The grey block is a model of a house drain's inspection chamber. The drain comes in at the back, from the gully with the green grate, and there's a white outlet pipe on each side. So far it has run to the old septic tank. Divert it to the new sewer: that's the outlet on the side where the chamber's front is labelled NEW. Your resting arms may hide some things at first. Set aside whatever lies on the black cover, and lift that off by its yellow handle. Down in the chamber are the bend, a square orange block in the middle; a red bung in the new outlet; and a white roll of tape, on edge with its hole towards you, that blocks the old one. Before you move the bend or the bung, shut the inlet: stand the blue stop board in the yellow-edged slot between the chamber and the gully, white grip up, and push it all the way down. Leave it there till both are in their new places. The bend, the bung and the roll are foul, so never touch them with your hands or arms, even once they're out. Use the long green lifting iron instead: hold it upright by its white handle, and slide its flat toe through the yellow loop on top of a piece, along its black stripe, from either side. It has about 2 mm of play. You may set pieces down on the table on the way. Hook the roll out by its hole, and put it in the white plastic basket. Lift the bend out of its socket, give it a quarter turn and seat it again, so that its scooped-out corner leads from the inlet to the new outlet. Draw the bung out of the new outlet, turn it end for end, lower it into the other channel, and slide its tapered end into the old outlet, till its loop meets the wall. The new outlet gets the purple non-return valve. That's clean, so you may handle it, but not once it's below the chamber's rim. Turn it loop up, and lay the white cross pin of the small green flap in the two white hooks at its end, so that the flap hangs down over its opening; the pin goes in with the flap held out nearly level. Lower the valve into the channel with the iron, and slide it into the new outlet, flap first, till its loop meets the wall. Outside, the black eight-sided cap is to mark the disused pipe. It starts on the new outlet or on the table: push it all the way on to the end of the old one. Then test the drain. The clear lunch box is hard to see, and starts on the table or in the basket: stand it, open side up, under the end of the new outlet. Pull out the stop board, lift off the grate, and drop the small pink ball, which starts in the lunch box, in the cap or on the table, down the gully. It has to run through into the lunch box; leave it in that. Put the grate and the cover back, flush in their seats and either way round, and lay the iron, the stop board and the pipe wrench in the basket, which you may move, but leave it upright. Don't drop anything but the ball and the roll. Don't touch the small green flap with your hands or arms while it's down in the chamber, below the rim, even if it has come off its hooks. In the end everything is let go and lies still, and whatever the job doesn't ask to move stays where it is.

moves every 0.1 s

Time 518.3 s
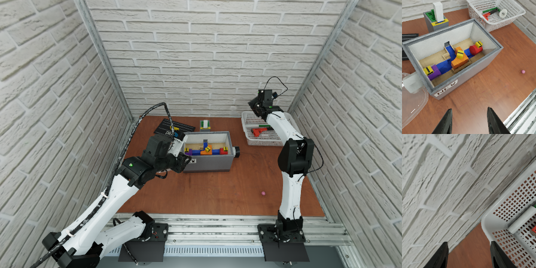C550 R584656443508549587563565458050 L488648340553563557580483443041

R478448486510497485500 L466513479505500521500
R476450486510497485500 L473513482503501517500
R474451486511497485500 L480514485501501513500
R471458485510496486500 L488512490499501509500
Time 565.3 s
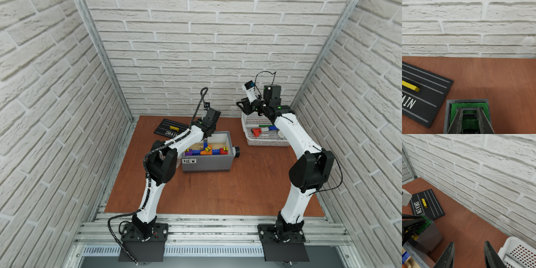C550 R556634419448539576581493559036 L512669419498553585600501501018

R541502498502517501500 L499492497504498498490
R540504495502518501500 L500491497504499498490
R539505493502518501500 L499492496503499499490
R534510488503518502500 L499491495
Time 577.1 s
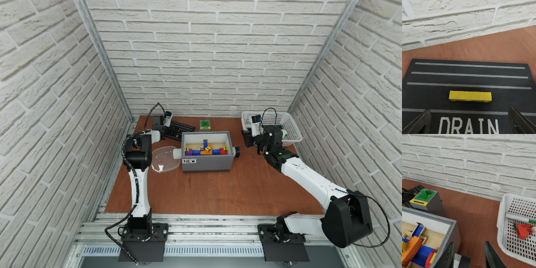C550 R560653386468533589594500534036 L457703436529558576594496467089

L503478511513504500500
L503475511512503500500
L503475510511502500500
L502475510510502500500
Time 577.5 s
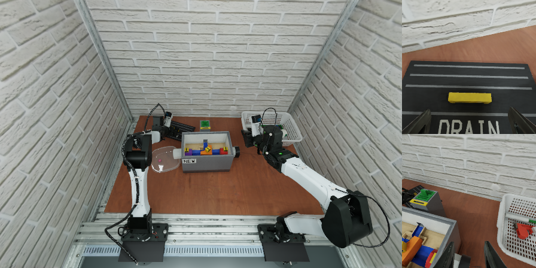C550 R560653386468533589594500534036 L457703436530557577594497466089

L502476509510502500500
L502476509510502500500
L502477509509502500500
L501480507508501500500
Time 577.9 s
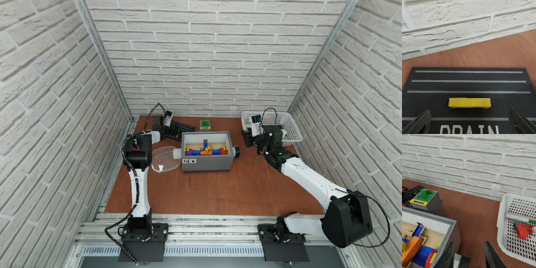C550 R560653386468533589594500534036 L458701438531553579593499464089

L500484505506500500500
L499487503504500500500
L500490501
L500492500
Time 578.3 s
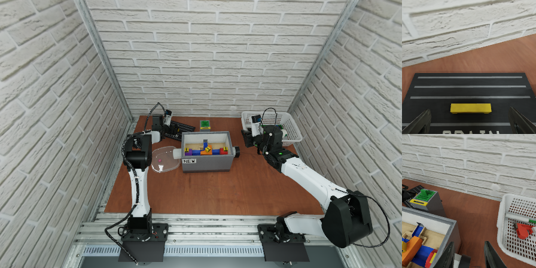C550 R560653386468533589594500534036 L458699439531550581593500464089

L500493500
L500493500
L500493500
L500494500
L500496500
hold
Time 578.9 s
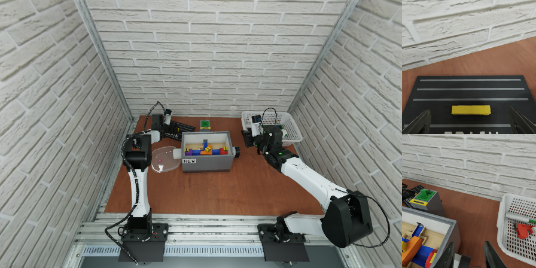C550 R560653386468533589594500534036 L458697439531549581593500464089

L500502499
L500503499
L500503499
L500503499
L500503499
L500502499
L500502499
L500502500
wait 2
L504503506502500500500
L508505512503501500500
L510515516503501500500
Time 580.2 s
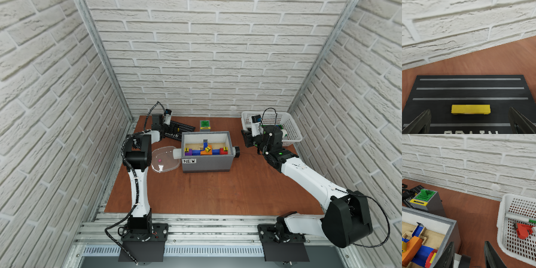C550 R560653386468533589594500534036 L458697439531549581593500464089

L510525519
L510538516
L509545511498501500500
L506539508
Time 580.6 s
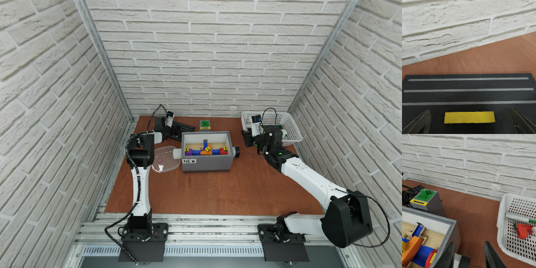C550 R560653386468533589594500534036 L460706442532550580593500463089

L503530508500500500500
L503518508
L503512508
L503509508
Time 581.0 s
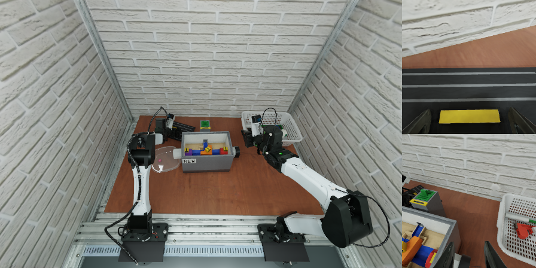C550 R560653386468533589594500534036 L460710442532551580593500463089

L503508507
L503510507
L502510504
L502508502
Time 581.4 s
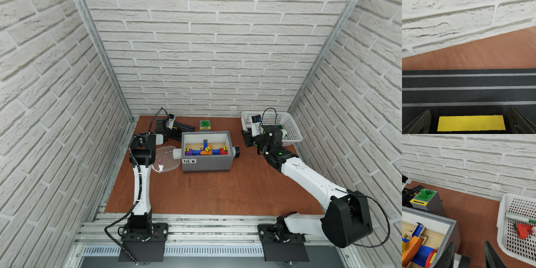C550 R560653386468533589594500534036 L460712443532550580593500463089

L502502501
L501498502
L500497502
hold
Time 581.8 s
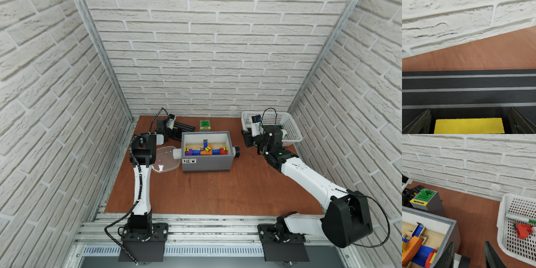C550 R560653386468533589594500534036 L461712444532549581593500463089

hold
hold
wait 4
L499501499499499500462
L499501499499500500462
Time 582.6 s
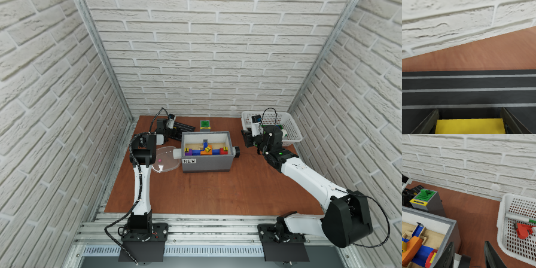C550 R560653386468533589594500534036 L460712444532549581593501463068

L500501499499500500480
L500501499499500500487
L500501499499500500487
L500501499499500500487
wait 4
L496489491498499500490
L492478484496499500490
L485459481496496500490
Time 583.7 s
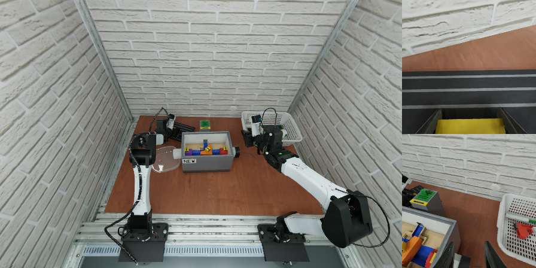C550 R560653386468533589594500534036 L460711442532552580593500463064

L481439480498493500490
L477410494504488499490
L474384507511485499490
L481378509513484499490
